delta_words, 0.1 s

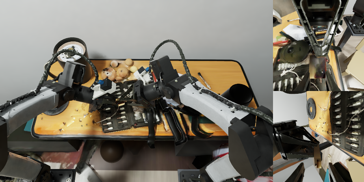R -35 658 333, -84 54 -3, 55 84 -1, 43. L -80 679 338, 88 48 -1, 0 -2 -100, 27. Camera 826, 0 87 49, 100 0 0

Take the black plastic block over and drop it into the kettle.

R left 12 down 9 away 5 cw 2 open 1 L right 0 tipaway 0 close 7
